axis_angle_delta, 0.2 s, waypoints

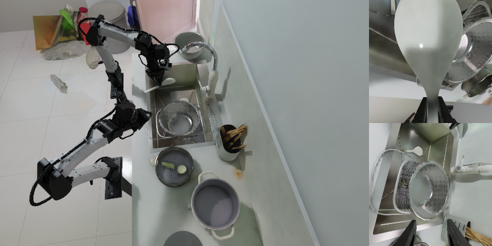R 216 -89 423, 55 56 -63, 67 16 73, 40. L 285 148 382, 13 -40 -91, 61 -69 39, 14. Camera 324 -612 1245, 7 49 -87, 99 -14 0

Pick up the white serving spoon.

right position: -0.7 3.9 0.8; rotation: -0.27 -0.54 0.80 20.6; gripper: 4.0
left position: -0.6 -8.0 1.6; rotation: -0.52 -0.06 -0.85 20.8; gripper: 0.0
